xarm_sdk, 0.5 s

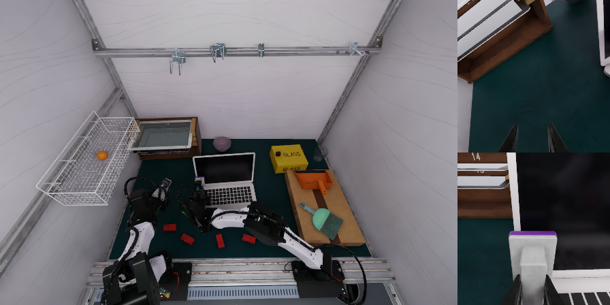R 351 193 83, 98 5 -20, 5 -100 -2, 20. L 317 352 115, 87 -9 -48, -32 -85 -42, 29. Camera -134 52 890, 66 0 -75, -1 -100 0
right.set_servo_cartesian([351.1, 193.3, 83.1, -175.4, -78.4, -1.6])
right.set_gripper_position(181)
left.set_servo_cartesian([316.7, 352.3, 115.1, -138.6, -50.6, -54.9])
left.set_gripper_position(267)

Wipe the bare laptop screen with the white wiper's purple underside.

right.set_servo_cartesian([349.5, 188.3, 85.9, -179.2, -78.4, 1.3])
right.set_gripper_position(0)
left.set_servo_cartesian([388.6, 382.3, 169.4, -100.9, -23.7, -85.3])
left.set_gripper_position(301)
